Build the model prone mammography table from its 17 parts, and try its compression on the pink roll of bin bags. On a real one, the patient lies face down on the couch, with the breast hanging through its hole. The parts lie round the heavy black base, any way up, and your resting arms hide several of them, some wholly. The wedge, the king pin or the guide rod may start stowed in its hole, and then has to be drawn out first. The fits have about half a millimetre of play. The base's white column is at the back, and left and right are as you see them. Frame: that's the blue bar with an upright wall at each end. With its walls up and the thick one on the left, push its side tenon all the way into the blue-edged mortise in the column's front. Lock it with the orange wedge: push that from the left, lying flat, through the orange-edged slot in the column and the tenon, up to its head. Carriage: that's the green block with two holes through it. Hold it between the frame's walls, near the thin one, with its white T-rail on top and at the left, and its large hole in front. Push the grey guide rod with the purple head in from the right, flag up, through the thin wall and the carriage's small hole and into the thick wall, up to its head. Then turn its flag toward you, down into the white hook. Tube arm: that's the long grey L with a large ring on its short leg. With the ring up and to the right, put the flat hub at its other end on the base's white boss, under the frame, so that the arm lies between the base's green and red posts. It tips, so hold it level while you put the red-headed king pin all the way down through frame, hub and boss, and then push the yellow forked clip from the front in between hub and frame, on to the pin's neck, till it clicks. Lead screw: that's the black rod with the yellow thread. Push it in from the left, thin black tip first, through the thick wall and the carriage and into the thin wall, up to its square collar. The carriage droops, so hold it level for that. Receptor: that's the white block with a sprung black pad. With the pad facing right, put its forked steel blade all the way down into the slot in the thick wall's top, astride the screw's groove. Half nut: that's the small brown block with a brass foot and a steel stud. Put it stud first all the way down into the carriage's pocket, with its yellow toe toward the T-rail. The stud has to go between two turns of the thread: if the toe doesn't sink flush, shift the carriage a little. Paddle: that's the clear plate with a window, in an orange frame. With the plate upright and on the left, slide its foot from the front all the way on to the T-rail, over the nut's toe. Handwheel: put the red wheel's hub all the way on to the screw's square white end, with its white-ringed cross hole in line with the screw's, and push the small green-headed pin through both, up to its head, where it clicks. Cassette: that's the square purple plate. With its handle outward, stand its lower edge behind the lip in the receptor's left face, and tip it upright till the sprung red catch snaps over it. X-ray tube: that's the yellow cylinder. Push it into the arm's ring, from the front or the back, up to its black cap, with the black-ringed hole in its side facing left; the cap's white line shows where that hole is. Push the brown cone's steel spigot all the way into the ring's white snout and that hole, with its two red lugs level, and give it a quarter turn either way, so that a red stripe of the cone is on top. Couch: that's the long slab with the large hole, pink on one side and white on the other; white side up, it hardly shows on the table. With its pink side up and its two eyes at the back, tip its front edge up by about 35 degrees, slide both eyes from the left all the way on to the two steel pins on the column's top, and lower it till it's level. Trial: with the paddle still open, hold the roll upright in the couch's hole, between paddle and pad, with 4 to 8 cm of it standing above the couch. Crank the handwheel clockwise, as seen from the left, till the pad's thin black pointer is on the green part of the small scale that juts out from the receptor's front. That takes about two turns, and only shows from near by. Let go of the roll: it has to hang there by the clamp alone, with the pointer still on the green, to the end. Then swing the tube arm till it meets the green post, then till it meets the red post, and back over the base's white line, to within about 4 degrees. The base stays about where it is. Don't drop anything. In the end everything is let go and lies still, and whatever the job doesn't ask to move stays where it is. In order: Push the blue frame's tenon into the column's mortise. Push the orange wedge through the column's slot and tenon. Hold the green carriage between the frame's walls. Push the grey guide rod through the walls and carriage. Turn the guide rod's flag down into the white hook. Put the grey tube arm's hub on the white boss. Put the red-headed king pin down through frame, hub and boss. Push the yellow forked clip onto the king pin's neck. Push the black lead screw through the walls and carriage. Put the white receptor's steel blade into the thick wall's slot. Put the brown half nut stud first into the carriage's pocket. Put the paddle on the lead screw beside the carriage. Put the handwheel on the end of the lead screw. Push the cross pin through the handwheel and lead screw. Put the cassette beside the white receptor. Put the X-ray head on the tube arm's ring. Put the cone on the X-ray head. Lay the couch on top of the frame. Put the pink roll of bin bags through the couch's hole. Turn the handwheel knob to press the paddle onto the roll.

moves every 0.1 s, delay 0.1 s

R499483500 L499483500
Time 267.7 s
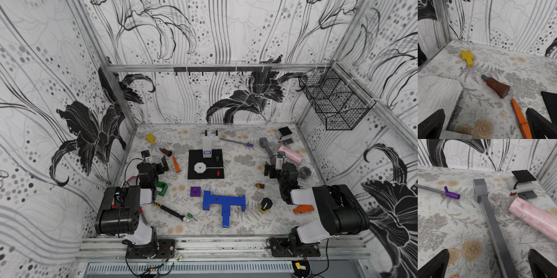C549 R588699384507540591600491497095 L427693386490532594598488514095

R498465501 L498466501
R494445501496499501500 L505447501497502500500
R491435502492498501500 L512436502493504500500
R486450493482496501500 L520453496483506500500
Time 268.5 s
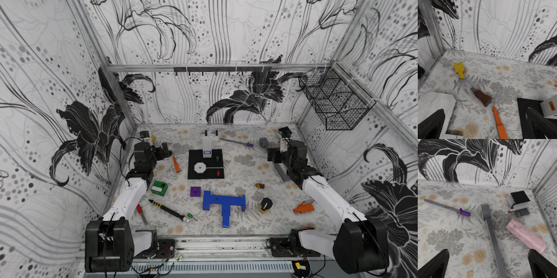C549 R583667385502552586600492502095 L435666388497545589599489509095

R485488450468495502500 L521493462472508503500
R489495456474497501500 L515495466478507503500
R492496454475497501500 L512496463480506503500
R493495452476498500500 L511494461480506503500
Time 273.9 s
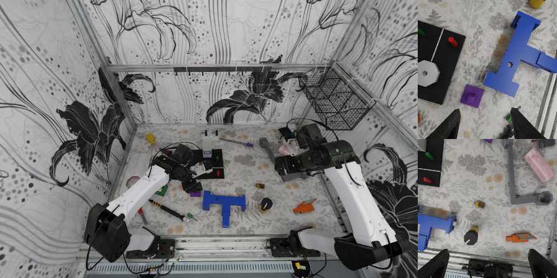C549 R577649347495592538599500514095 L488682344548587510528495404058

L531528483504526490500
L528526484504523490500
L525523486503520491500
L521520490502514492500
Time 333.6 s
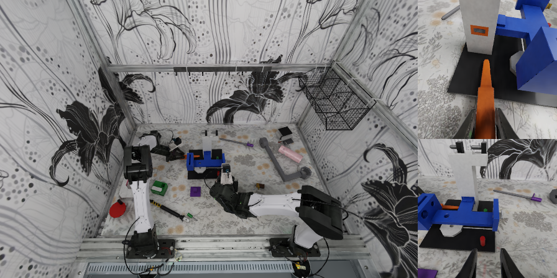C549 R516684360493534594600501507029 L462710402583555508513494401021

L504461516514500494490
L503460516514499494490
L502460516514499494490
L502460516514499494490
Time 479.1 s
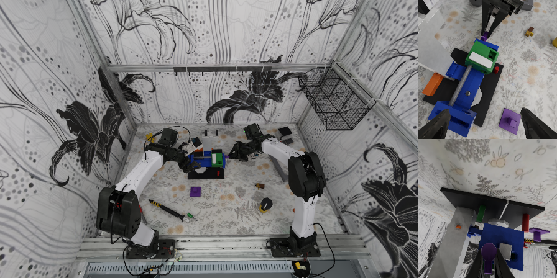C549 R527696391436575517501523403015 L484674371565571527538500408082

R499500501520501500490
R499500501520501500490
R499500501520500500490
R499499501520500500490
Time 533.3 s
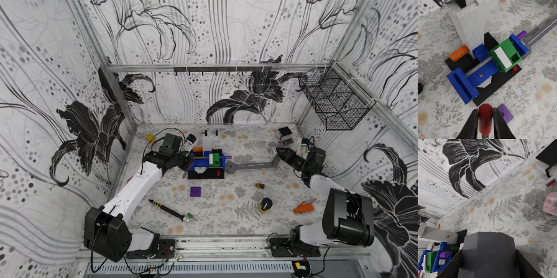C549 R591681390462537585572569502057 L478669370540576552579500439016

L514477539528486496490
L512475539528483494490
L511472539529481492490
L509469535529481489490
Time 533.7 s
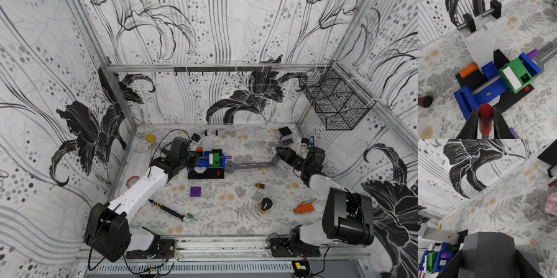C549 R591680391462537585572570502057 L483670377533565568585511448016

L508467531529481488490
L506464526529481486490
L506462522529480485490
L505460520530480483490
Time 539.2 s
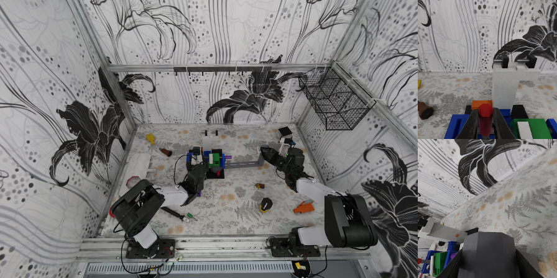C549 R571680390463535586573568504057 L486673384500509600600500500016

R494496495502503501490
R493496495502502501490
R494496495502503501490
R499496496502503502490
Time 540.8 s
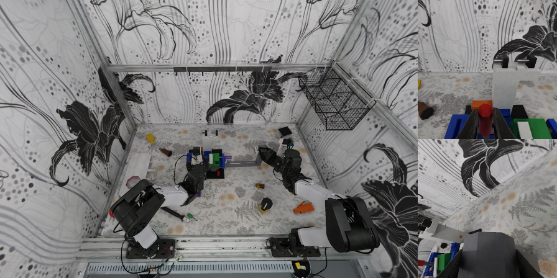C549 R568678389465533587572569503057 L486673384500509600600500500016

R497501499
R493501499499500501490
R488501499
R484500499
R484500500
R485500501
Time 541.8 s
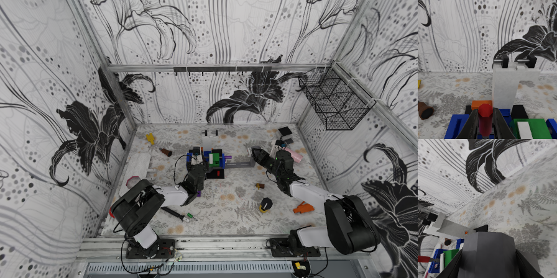C549 R558678387463533587572570504057 L486673384500509600600500500016

R487502506
R490499507
R491499507
R490499507
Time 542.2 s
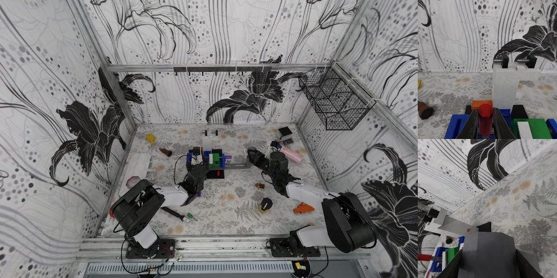C549 R553679387463534586571570503057 L486673384500509600600500500016

R489499507
R492499507
R491499507
R491499507
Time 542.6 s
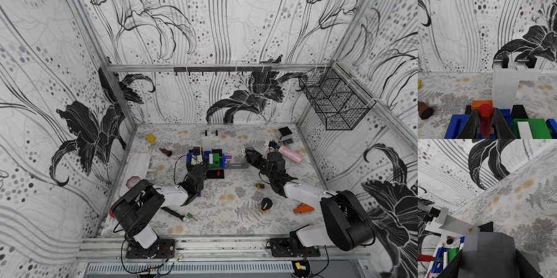C549 R551680387463533587571570503057 L486673384500509600600500500016

R492499507
R494499507
R497499507
R497499506
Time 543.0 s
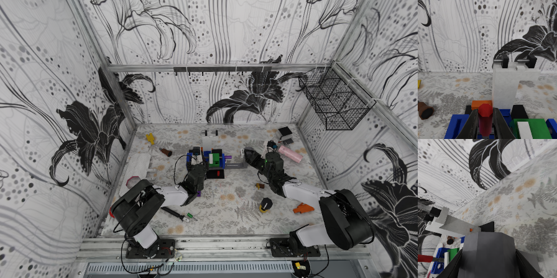C549 R550680387463533587571570503057 L486673384500509600600500500016

R497499506
R497499506
R498499505
R499500503
hold
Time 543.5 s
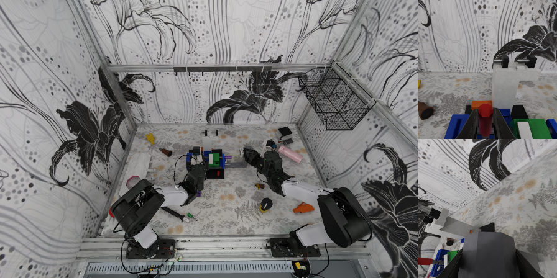C549 R549679388464533587571570503057 L486673384500509600600500500016

hold
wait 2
L501500500502499500490
L501500499504499500490
L501500499504499500490
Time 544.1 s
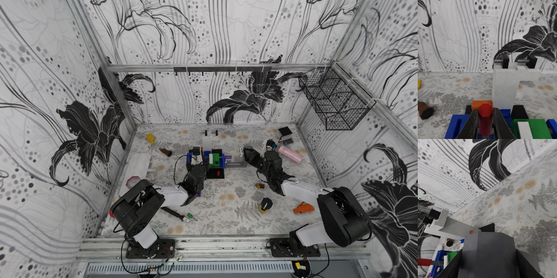C549 R549679389464533587571570503057 L486673384499508600600499501016

L501503500
L501505501
L501507501
L502508501
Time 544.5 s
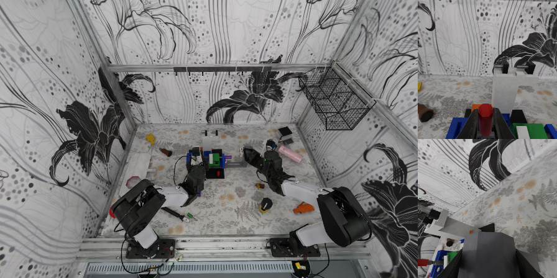C549 R549679389464533587571570503057 L486671384499505600600498501016

L502508501
L501504500
hold
hold
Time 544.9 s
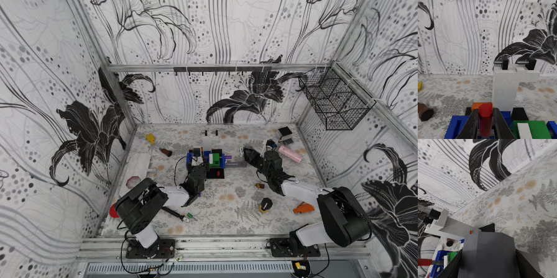C549 R549679389464533587572570503057 L486673384499506600600500501016

hold
R500500500 L500503500
L500506501
L500507501
L500505501
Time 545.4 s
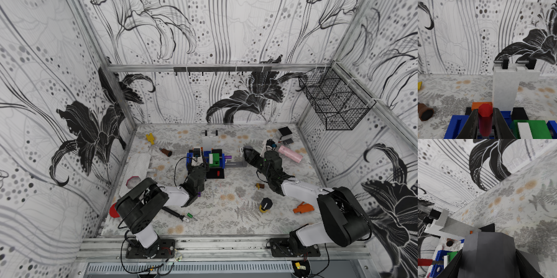C549 R549679389464533587572570503057 L486674384499506600600500501016

hold
hold
hold
hold
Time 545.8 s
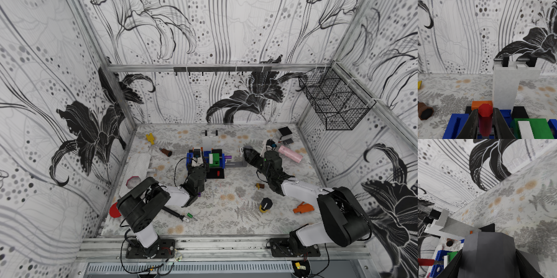C549 R549679389464533587572570503057 L486675384499506600600500501016

hold
R500500499499501501490 L501502500499500500490
L501503501
L500504501
L500505501
L501505500
L501505500
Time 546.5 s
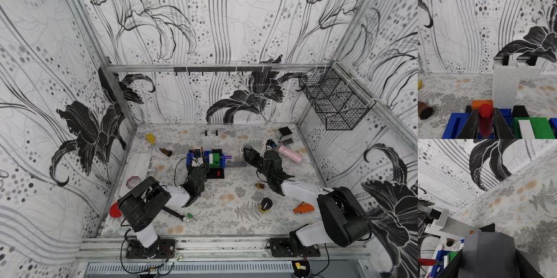C549 R549679389464533587572570503057 L486676384499506600600500501016

L500506500
L500507500
L500508500
L500508500
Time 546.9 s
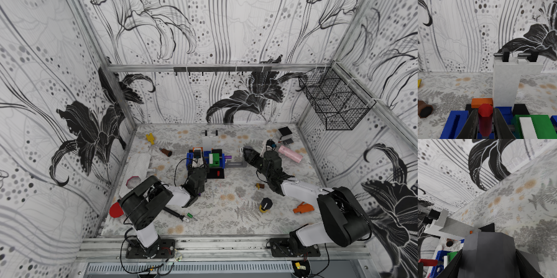C549 R549679389464534587571570502057 L486678384499507600600501501016

L499505500
L500502500
hold
hold
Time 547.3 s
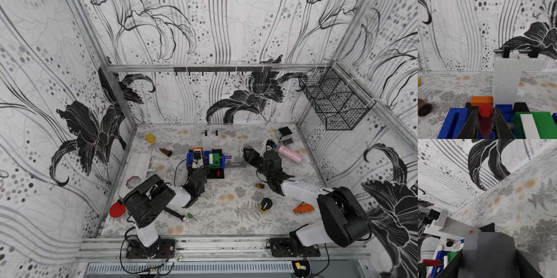C549 R549680389464534587571570502057 L486679384499506600600501501016

hold
L500503500500499500490
R500497500 L500505500
R500497500 L500508500
R500498500 L500508500
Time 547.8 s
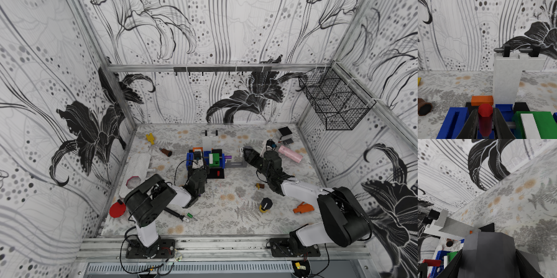C549 R549679389465534587571570502057 L486680384498506600600501502016

R500498500 L499507500
R500498500 L499506500
R500498500 L500508500
R500498500 L501510500
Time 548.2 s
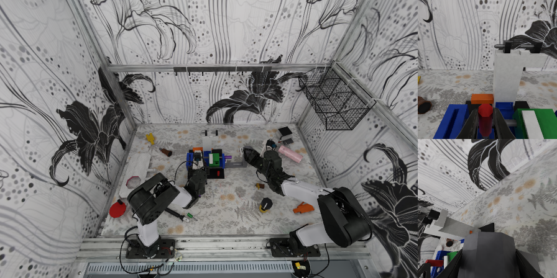C549 R549679388465534587571570502057 L486682384497506600600500503016

R500498500 L501510500
L501511501
R500498500 L502511501497501501490
R500498500 L502511502497501502490
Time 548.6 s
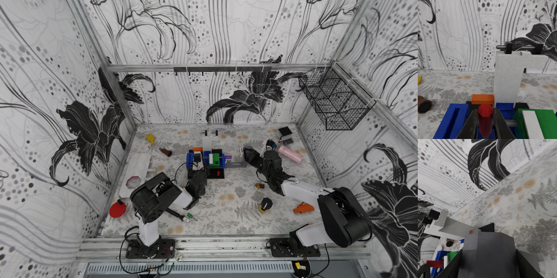C549 R549679388465534587571570502057 L486682383496503600600499504016

L502511502497501502490
L502511502497502502490
L502511502496502502490
L502511502496502502490
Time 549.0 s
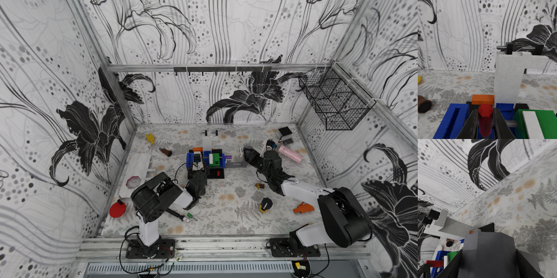C549 R549679388465534587571570501057 L486682383496503600600498504016

L503511501496502502490
L502511501496502503490
L502510501496502503490
L501507501497501502490
L500498500
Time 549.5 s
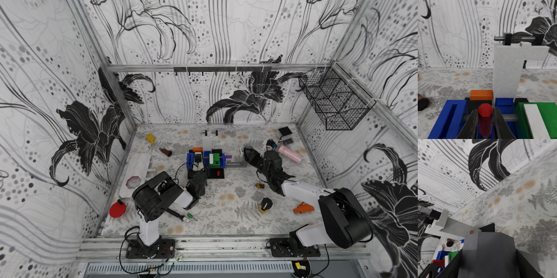C549 R549679388465534587571570502057 L487685384498507600600501502016

L500495499
L499494499
L499494499
L499494499
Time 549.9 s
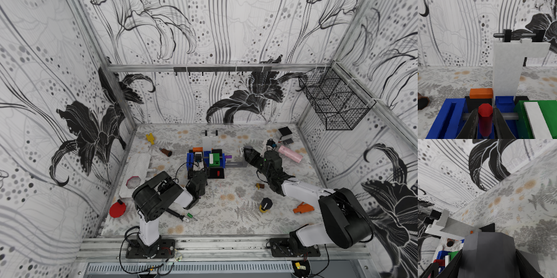C549 R549679388465534587571570502057 L487686384498508600600501501016

L499494499
L499494499
L498494500
L498494500
L498495500
R499502502 L499498499503498499490
R499502502500499500490 L500501499504497499490
R499502502 L499504500504497499490
R499502502 L500508500503498499490
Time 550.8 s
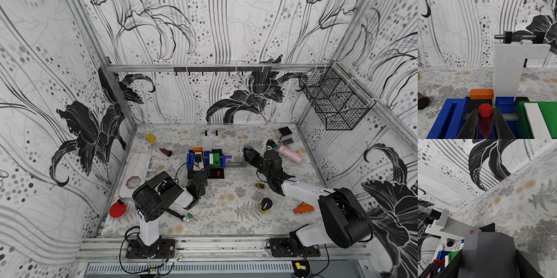C549 R549679388464534587571570502057 L486686384498507600600501502016

R498501501 L500510501
R498501501 L500509501
L500510501
L501512501
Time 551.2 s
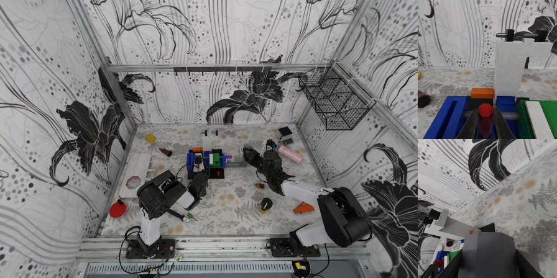C549 R549679389464534587572570502057 L486687384495505600600500505016

L502514501
L502516501
L502518501
L502521501498502501490
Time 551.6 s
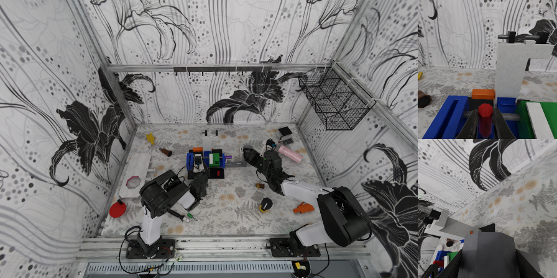C549 R549679389464533587572570503057 L486687384494503600600499506016

L502522501497502503490
L502524500496503504490
L502524500495503504490
L502524500495503504490
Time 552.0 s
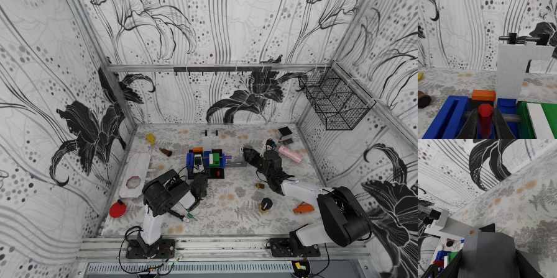C549 R549679389464533587572570503057 L486687384493501600600498507016

L502524500494503504490
L502524500494503504490
L502524500494503504490
L502524500494503504490
L502524500494503504490
L502523500494503504490
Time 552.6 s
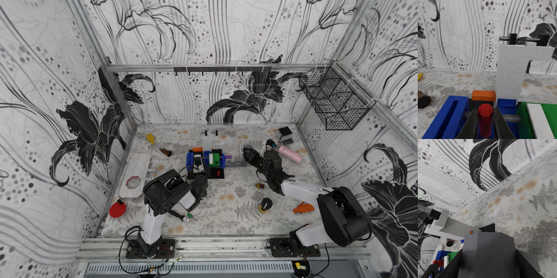C549 R549679389464533587572570503057 L486687384493500600600497507016

L502522500494503504490
L502522500494503504490
L502522500493503504490
L502522500493503505490
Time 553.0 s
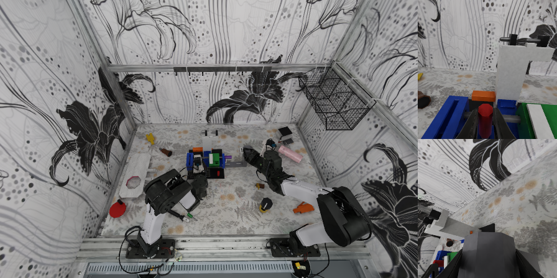C549 R549679389464533587572570503057 L486687384493499600600496507016

L503522500493503505490
L503522500493503505490
L503522500493503505490
L503522500493503505490
L503522500493503505490
L500500500500500500490
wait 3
L500507500499503503490
R500500499 L501511500498507506490
L501514500498506505490
L501516500496503503490
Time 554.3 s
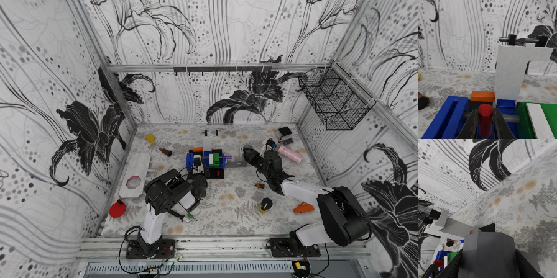C549 R549679389464533587572570503057 L486687384495499600600496505016

L501517501495502504490
L501519501494503505490
L501520501495502506490
L502521500496501506490
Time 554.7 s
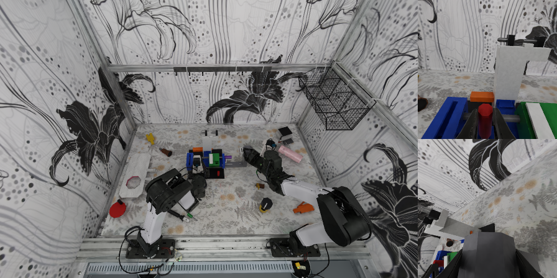C549 R549679389464534587571570503057 L486687384497497600600496503016

L502523500496502506490
L500525500496503505490
L501527500493502506490
L501528500491502507490
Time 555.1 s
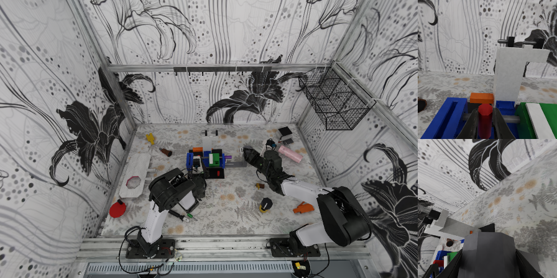C549 R549679389464534587571570502057 L486687384497494600600495503016

L501528500491502507490
L501528500491502507490
L501528500491502507490
L501528499491502507490
L501528499491501507490
L501527499491502507490
L501527500491502507490
L501527499491501507490
L501527499491501507490
L501527499491501507490
L501527499491501507490
L501527499491501507490
L501527499491501507490
L500500500500500500490
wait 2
L500502500
L500502500499500501518
L500502500499500501518
L500501500499500501515
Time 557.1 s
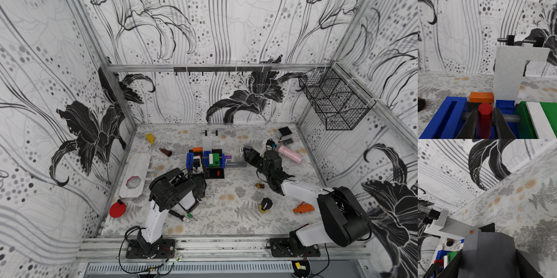C549 R549679389464534587571570502057 L486689384497496600600497503024

L500493500503500498500
R501502501 L500489500504500496500
R501502501 L500488500505500496500
R501502501 L500489500504500497500
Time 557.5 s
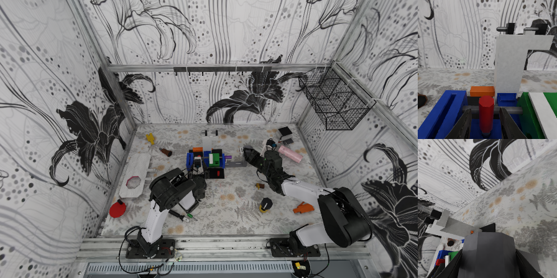C549 R549679389464533587571570503057 L486691384498499600600499502032

R500502501 L500490500504500497500
R500502501 L500493500503500498500
R501502501 L500495500
R501502501 L500496500
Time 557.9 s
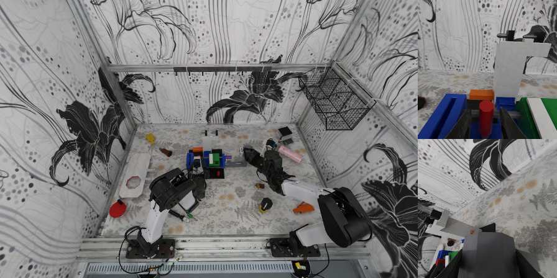C549 R549679389464533587571570503057 L486689384498496600600496502032

R501502501 L500497500
R500502501 L500498500
R500502501 L500498500
R500502501
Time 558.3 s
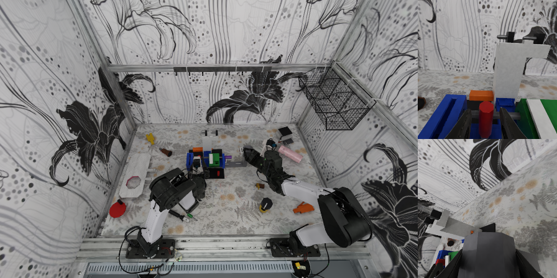C549 R549679389464533587571570503057 L486689384498496600600496502032

R501502501
hold
hold
hold
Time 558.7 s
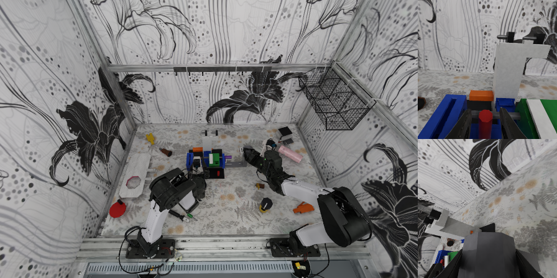C549 R549679389464534587571570503057 L486689384498496600600496502032

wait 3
L503495488
L507492475
L513491471492502501500
L516491473485503502500
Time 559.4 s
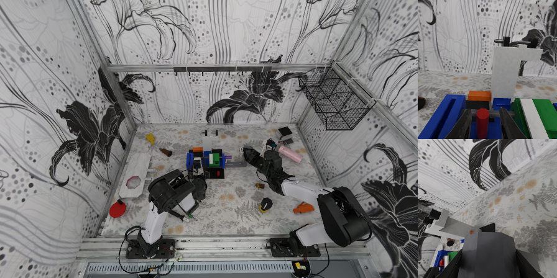C549 R549679389464534587571570503057 L487687382498495600600495501032

L507495482478501503500
L497508486472500506500
L487523487467499509500
L482531485467499510500
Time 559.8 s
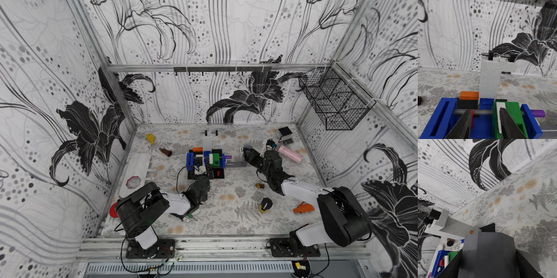C549 R549679389464534587571570503057 L492674374504507600599490497032

L482534485471499510500
L485536495478499509500
L489533503484499508500
L493526508489499505500
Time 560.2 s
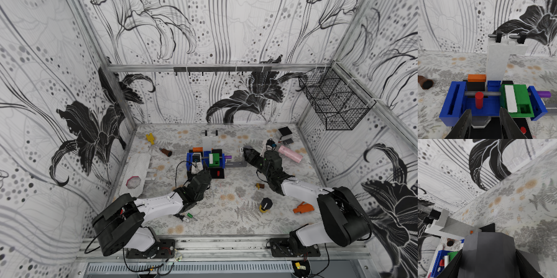C549 R549679389464534587571570503057 L488678371503528596600495498032

L498519509493499503500
L500515509495500502500
L500513510496500502500
L499511511496500501500
